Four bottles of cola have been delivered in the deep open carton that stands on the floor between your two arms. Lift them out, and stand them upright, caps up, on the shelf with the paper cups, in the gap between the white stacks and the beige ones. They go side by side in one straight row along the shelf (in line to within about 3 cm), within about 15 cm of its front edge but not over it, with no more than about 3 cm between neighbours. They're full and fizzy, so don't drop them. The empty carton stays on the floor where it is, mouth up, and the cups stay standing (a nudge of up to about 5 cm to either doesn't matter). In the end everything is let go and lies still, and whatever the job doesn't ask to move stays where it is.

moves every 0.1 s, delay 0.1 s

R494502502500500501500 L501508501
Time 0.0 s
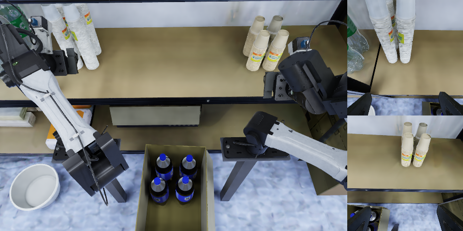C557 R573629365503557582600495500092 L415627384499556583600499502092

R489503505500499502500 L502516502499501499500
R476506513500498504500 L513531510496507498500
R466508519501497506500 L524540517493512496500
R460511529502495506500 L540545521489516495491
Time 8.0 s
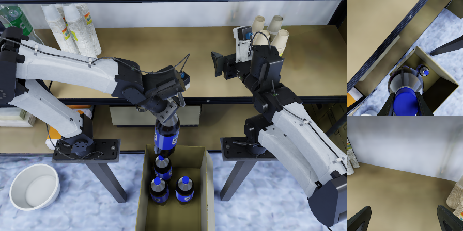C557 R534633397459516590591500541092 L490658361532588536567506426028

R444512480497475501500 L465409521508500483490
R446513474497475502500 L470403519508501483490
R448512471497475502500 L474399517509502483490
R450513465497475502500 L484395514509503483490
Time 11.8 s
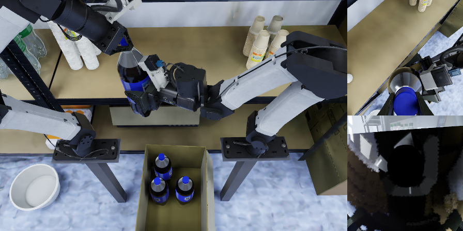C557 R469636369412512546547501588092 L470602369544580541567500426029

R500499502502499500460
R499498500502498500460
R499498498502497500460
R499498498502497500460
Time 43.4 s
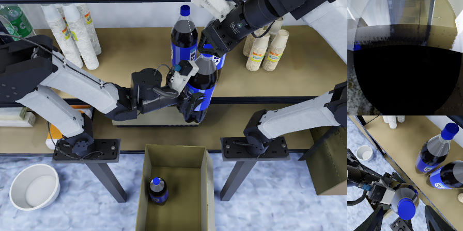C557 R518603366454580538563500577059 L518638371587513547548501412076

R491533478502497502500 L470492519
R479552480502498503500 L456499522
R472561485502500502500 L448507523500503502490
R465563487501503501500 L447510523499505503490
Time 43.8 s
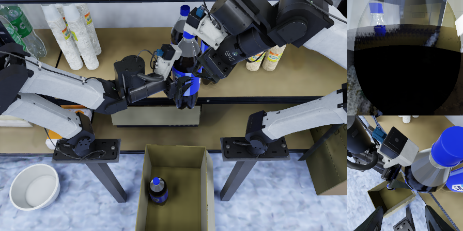C557 R511616357446577534555501584059 L505634381584510553554500416076

R462562488501504500500 L451508521499507502490
R459559486500506500500 L459505521499509501490
R458560484500507498500 L465505521499511501490
R459560482499508498500 L481509524498510502490
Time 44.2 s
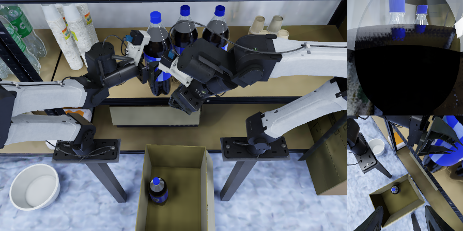C557 R495638350446578532553502585059 L484633396580509559560501420076

R462561481499509498500 L495510527497510501490
R467562480499509498500 L510508528497508501490
R471565479500509497500 L515502529498506500490
R479569478500509497500 L514502525500504499490
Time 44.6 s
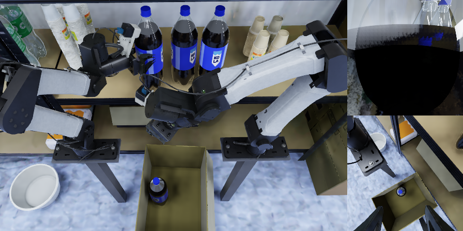C557 R481660341450581532555502583059 L482637406581512558558499419076

R485571477501510498500 L511507521
R495573477501510499500 L508513513498502500490
R501573478502509499500 L506516506496502501490
R512574482502509499500 L505511502497503501490
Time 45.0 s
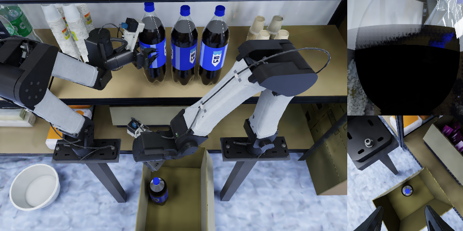C557 R476685330453582533559501581059 L483639411581511558558500419076

R518573484503509500500 L505506501498503500490
R528572488504509501500 L505506500498503500490
R534571491504509501500 L505506500498503500490
R534571501505508501500 L505507500498503500490
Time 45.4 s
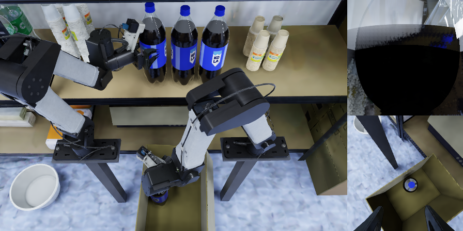C557 R483710323455582535561500579059 L483638412581510558558500419076

R530571508505508502500 L505507500497503500490
R516566518505507502500 L504506499497502501490
R502560524504505502500 L503501499
R487541519503504504500 L503498499
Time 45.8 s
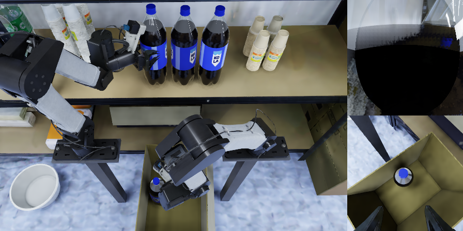C557 R490737326457582538565499576059 L484641412581512557557499418076

R485528518504502503500 L502497500
R490513511504501502500 L501497500
R494505507503500501500
R495500505503501501500
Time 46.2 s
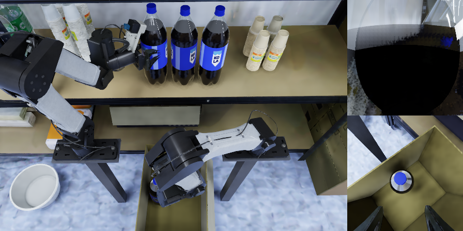C557 R488742328457581539565499576059 L484640412582512557557499418076

R495499505502501502500
R495499504502501502500
R496500504502501502500
R497500504
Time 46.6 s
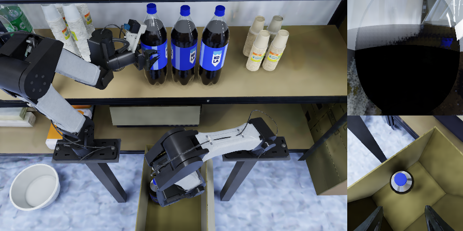C557 R487742329456581539565499576059 L484640412582512556557498418076

R498500503
R499499503
R499499502
hold
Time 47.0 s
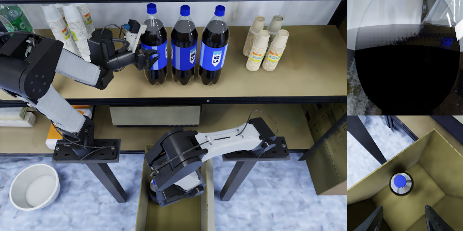C557 R487742329455580540566499575059 L484640412582512556557498418076

hold
hold
hold
R496507501 L500501500
R493513502 L500504500
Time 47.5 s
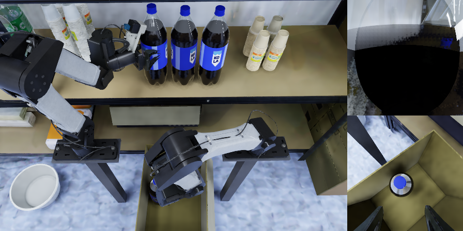C557 R486743330455579541566499575059 L484640412582512556557499418076

R486525506 L500506500499500500490
R481534509 L500509500
R480536510500499499495 L500512499497500501516
R483533509499498498495 L500512499497500501516
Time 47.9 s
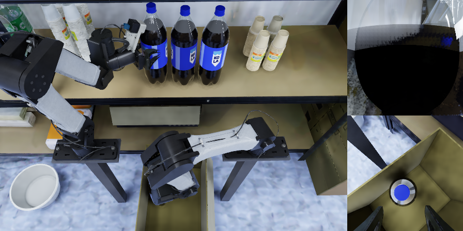C557 R481752333455578543568499573058 L484639412582510557557500418077

R488523505499498498494 L499513499497500501514
R491516502498497498500 L497537496488500505500
R495509498498497498460 L496554494483499507500
R498506496497497498460 L497554494483499507500
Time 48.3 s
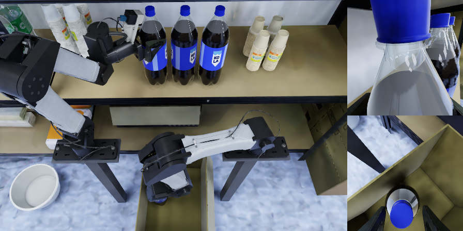C557 R477758336455578543568498574033 L485629414583499556556507418091

R500504495497498499467 L496551494484499506500
R502504496497499499472 L495542495487499505500
R502504496497499499472 L496525497492499503500
R502504497497499499472 L498512498496499502500
